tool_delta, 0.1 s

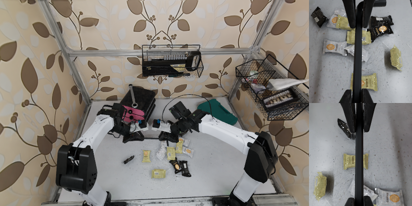R 33 676 402, -64 76 1, 3 1 100, 9. L -70 681 405, 72 69 -2, -2 0 -100, 10. Camera 870, 0 72 69, 100 0 0

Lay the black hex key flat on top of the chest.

R497498500501499500539 L500500500500500500490
